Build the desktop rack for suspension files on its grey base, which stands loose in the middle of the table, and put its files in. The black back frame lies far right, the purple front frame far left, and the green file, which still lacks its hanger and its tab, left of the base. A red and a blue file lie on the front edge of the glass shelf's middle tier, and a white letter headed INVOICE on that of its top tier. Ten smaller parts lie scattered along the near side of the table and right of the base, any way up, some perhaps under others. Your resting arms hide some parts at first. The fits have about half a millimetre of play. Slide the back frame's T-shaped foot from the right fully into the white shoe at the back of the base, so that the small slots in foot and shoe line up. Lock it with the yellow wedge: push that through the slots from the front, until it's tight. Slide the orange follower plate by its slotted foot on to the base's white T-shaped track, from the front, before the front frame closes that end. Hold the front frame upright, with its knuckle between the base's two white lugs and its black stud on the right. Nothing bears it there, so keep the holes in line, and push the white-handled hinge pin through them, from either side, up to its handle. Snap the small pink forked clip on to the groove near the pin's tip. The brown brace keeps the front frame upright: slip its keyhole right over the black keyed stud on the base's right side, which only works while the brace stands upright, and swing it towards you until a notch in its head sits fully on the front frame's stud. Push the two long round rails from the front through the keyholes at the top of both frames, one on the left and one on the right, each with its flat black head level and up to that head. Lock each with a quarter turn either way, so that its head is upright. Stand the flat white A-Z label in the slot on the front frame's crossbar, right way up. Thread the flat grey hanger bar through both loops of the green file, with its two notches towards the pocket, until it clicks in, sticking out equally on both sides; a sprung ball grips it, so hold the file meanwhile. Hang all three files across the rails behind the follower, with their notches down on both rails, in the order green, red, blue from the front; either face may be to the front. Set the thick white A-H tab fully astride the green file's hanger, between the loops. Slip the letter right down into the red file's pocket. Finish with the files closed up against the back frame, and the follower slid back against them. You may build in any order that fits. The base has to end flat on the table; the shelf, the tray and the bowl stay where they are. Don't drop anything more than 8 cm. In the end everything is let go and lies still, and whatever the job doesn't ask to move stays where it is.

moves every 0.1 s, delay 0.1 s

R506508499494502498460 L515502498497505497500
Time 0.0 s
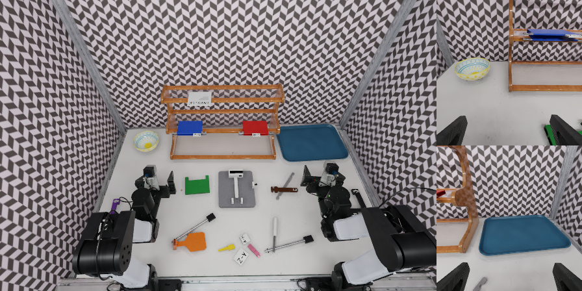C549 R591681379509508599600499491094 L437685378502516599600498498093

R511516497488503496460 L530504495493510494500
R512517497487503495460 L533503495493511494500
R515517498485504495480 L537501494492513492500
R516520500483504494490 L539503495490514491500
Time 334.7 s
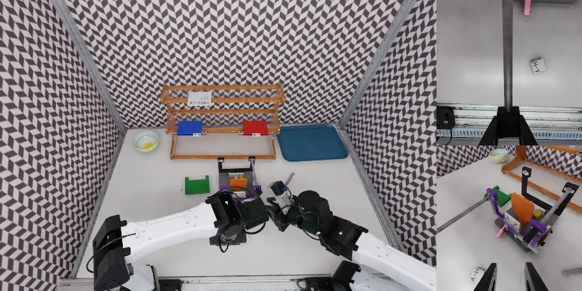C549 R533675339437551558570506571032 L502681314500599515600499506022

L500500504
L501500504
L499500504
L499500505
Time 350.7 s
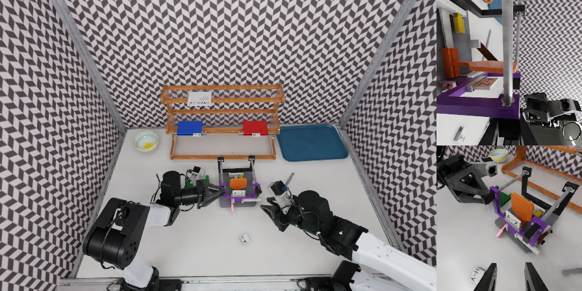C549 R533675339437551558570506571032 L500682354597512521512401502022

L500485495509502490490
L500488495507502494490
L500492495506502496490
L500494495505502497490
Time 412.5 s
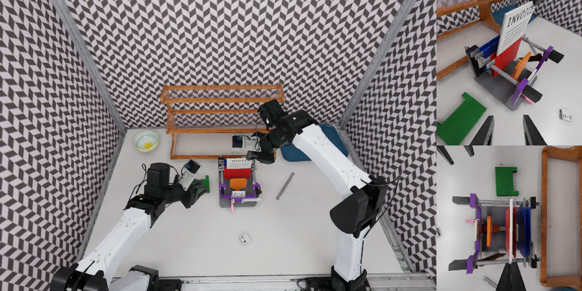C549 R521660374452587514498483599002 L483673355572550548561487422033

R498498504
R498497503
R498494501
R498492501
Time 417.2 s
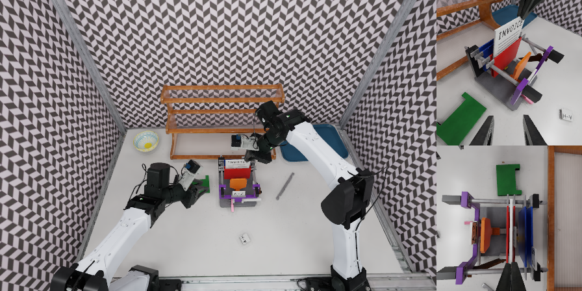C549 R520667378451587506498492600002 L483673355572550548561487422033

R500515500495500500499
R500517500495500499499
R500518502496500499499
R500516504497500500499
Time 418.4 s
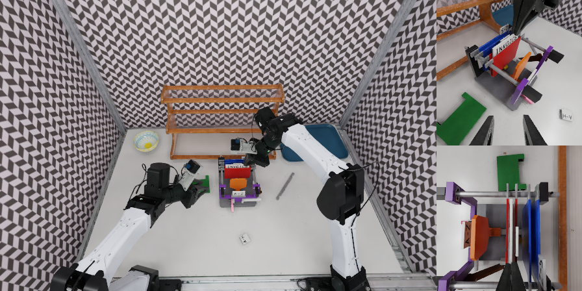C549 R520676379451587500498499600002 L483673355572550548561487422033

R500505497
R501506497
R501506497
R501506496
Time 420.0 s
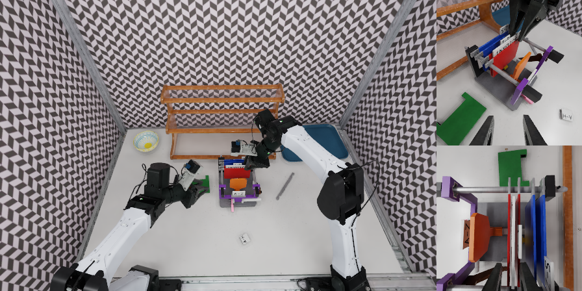C549 R521679379451587498498501600021 L483673355572550548561487422033

R500495502
R501491503
R501487503501500501500
R503481502
R504481500
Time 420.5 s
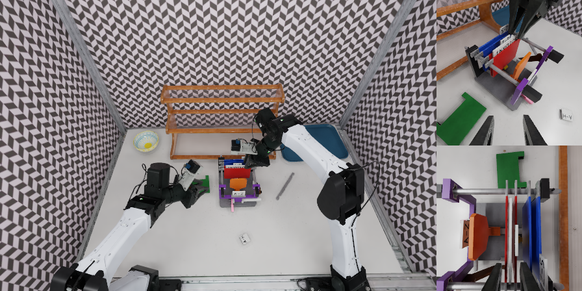C549 R520676380451587500499499600021 L483673355572550548561487422033

R505483496
R507486496497500499500
R507494497495504499507
R506502498494508498507
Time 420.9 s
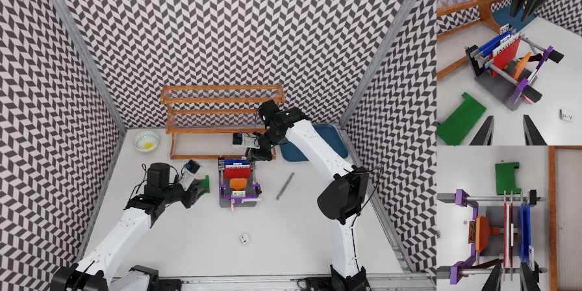C549 R521668380450586503499496600023 L483673355572550548561487422033

R507507500493514498500
R508506503493519498500
R510504504493523498500
R511497506496525499500
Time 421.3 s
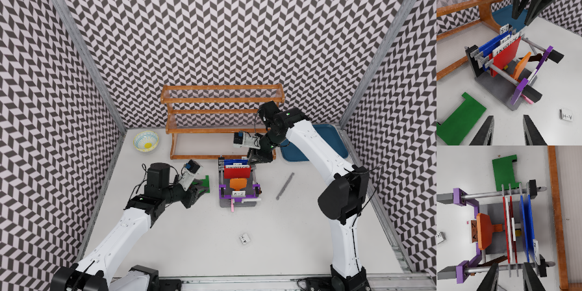C549 R523670379453588502511503599028 L483673355572550548561487422033

R514496506496527499500
R516498505496528499500
R517502505495529499500
R518506505494529498500
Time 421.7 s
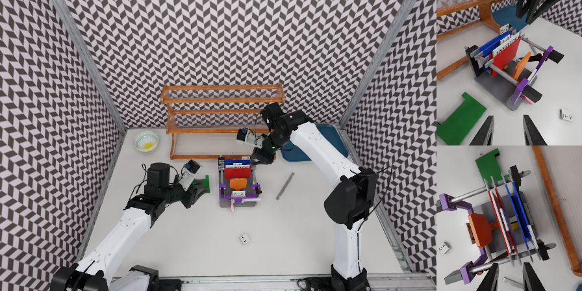C549 R527671379456590508534508594028 L483673355572550548561487422033

R518508505494529498500
R519509505494529498500
R521511504494529498500
R522511504495529498500
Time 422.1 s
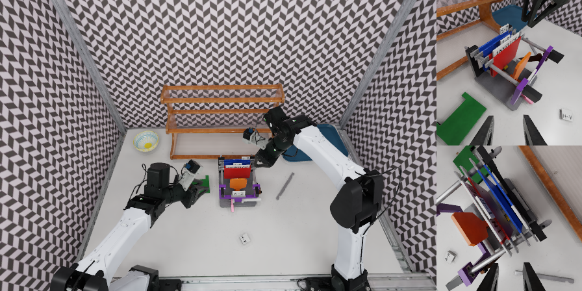C549 R532674379463592512558514580028 L483673355572550548561487422033

R522512504495529498500
R522513504496529498500
R522513504496528497500
R522514504496528497500
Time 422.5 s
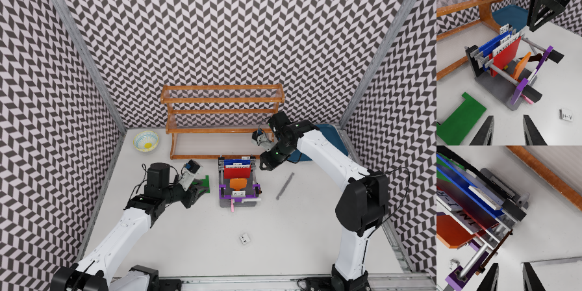C549 R539680378470594513578516561028 L483673355572550548561487422033

R523515504496528497500
R524516503495529497500
R524517502495529497500
R523516502495529497500
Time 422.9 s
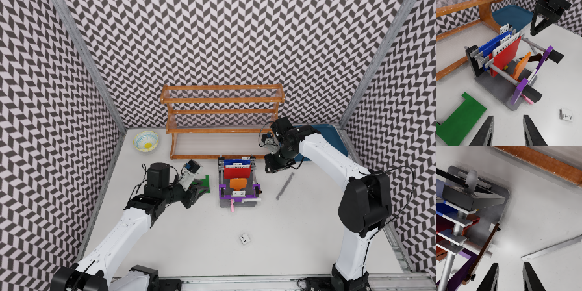C549 R545686378477596513591516537028 L483673355572550548561487422033

R523517501495529497500
R523517501495528496500
R524518501495528496500
R523519501495528496500
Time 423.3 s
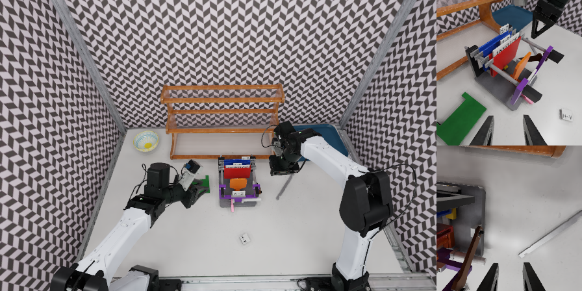C549 R552691377484598512598515511028 L483673355572550548561487422033

R523522500494529495500
R522523500493529495500
R521525501493528495500
R521528500492527495500
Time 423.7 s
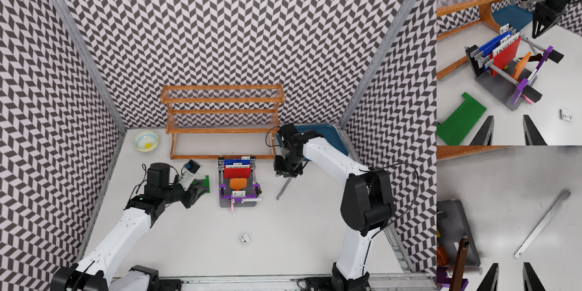C549 R557694377489599511598513484028 L483673355572550548561487422033

R517526499493521495500
R515524498493519495500
R513521498494517495500
R513521498493517496500
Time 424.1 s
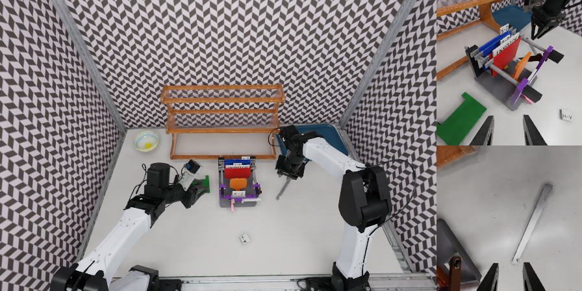C549 R561698378493599508593510464028 L483673355572550548561487422034

R513519498494514496500
R512518498494514496500
R512516498494514495500
R512516497493515495500
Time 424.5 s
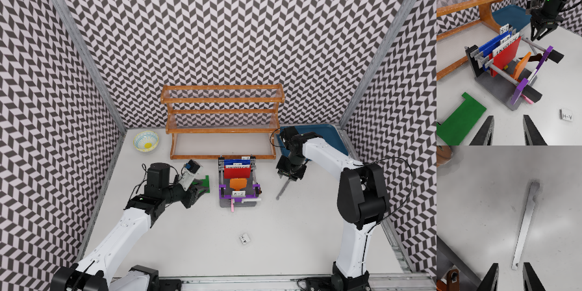C549 R563701378495600506587507451028 L483673355572550548561487422034

R512516497493514495500
R511512499495510496500
R508509499496507496500
R507507499497504496500
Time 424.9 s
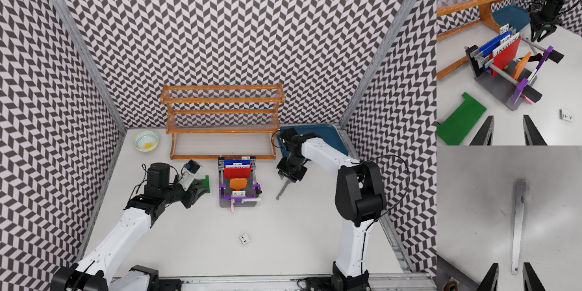C549 R564704378497600502581504441028 L483673355572550548561487422034

R506507499497503496500
R506508498497502496500
R506508498497501497500
R505507498497501497500
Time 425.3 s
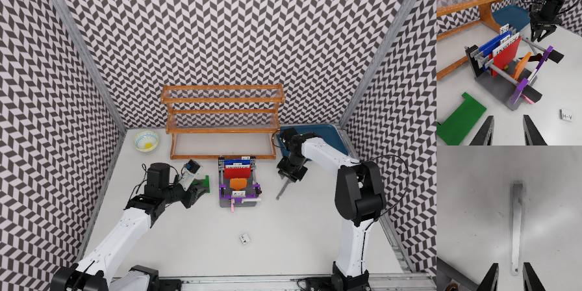C549 R565704378498600502580503440028 L483673355572550548561487422034

R504504499
R502501500
hold
hold
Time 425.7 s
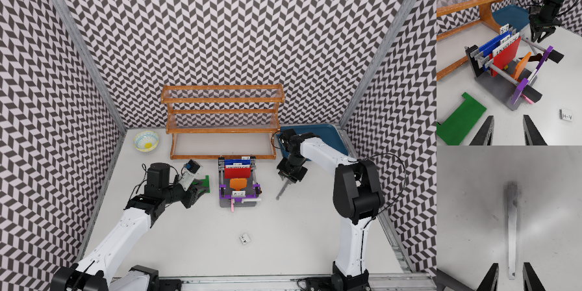C549 R566705378500600500580500439028 L483673355572550548561487422034

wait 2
R500507500
R500512500
R500517500
R500519499
R500518498
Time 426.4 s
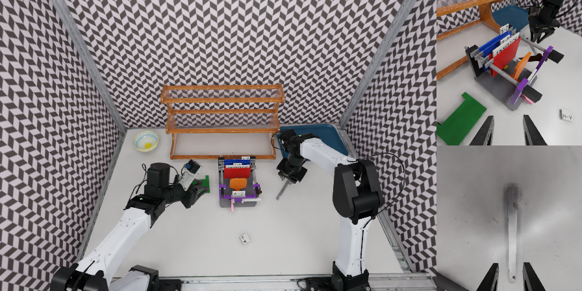C549 R566707378500600500579500439028 L483673355572550548561487422034

R500516499
R500514500
R500512500
R500512499
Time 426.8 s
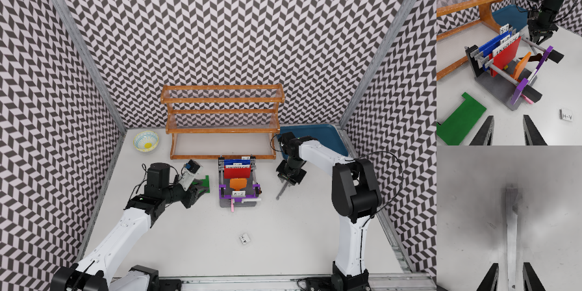C549 R566710378500600500579500439028 L483673355572550548561487422034

R500512498
R500511498
R500511498
R500509498
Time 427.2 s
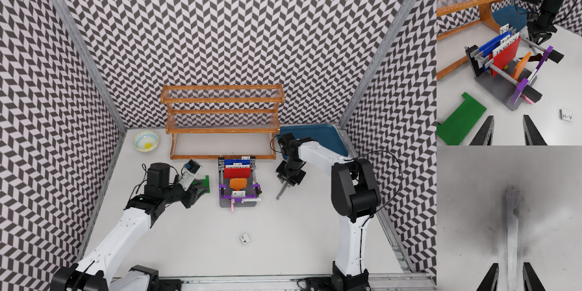C549 R566712378500600500579500439028 L483673355572550548561487422034

R500508497
R500507497
R500507497
R500505498
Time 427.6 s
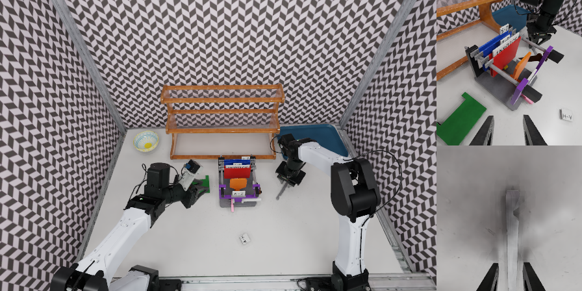C549 R566713378500600500579500439028 L483673355572550548561487422034

R500503499
hold
hold
hold
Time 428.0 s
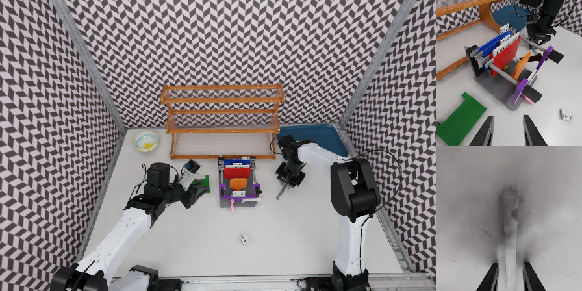C549 R566714377500600500579500439028 L483673355572550548561487422034

hold
R499500500499500501472
R500500500499500501472
R500500500500500501490
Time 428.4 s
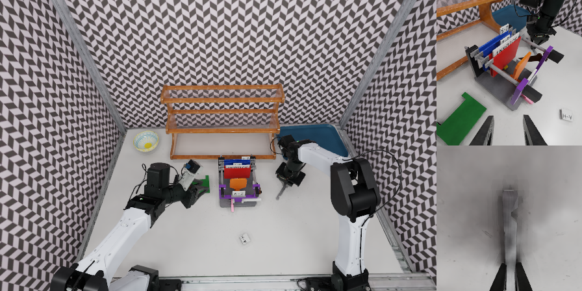C549 R566714377500600500579500439010 L483673355572550548561487422034

R499500500500500501491
R499500500500500501491
R499495500
R499490500500500500491
R500480500
R500470500
R505467498501504500491
R510467493502508500491
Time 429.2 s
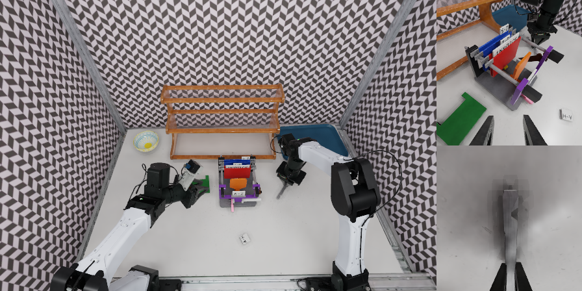C549 R567712377501600498579499439010 L483673355572550548561487422034

R521470486504513500491
R529471483506517501491
R536479481508519501491
R538487486510519501491
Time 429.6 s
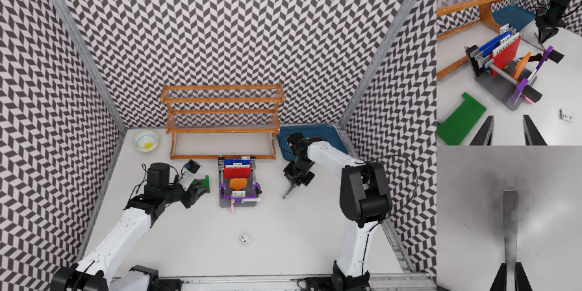C549 R574707372501600498571498430010 L483673355572550548561487422034

R529492492510515501491
R521497492507513500491
R514499491504511500491
R511500488502510500491
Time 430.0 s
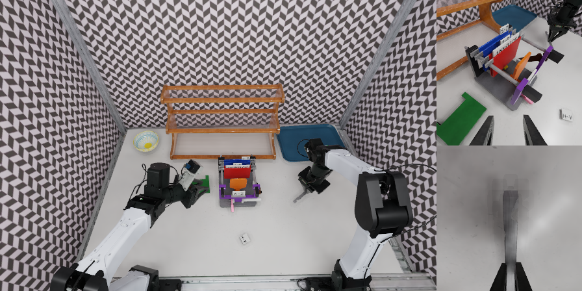C549 R585708366500600500558500419010 L483673355572550548561487422034

R509498489502509500491
R509496492502508500491
R505496498504505500491
R501498502504503500491
